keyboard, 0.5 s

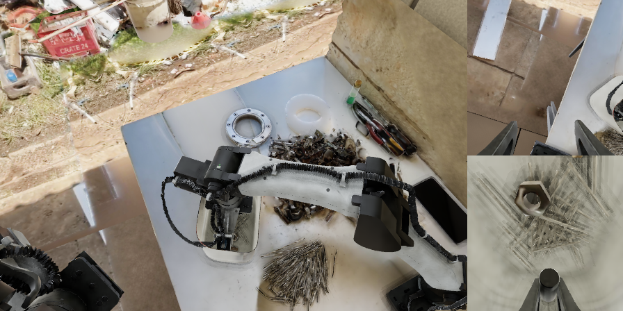R -3 672 262, 6 98 20, -99 4 12, 17. L -205 404 33, -34 89 32, 68 0 73, 59. Camera 713, 0 86 51, 100 0 0

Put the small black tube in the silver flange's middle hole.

R> a2 r88 w2 i4 q1 j9 x17
